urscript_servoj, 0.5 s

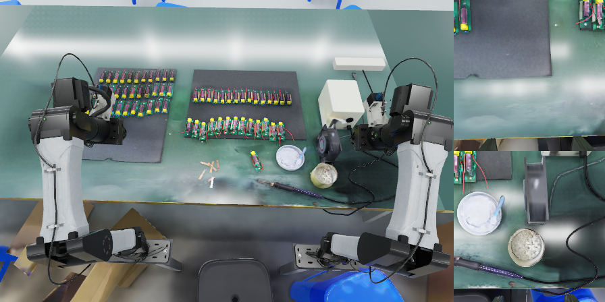R joints -13 78 97 -83 -6 -12, 279 -355 295, 44 1 -90, 1 -100 0, 42. L joints 11 77 97 -83 5 10, 277 345 306, 48 0 -88, -2 -100 -1, 51. Camera -105 9 911, 48 2 -88, 3 -100 -1
servoj([-0.2213, 1.3586, 1.6847, -1.4499, -0.1068, -0.2134]) # right
rq_move(140) # right
servoj([0.1849, 1.3353, 1.6907, -1.4403, 0.0879, 0.1790]) # left
rq_move(113) # left

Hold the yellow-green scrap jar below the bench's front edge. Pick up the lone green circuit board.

servoj([-0.2270, 1.2604, 1.4790, -1.3318, -0.1402, -0.2779]) # right
rq_move(167) # right
servoj([-0.3797, 1.2806, 1.4470, -1.2428, -0.2390, -0.3889]) # left
rq_move(121) # left
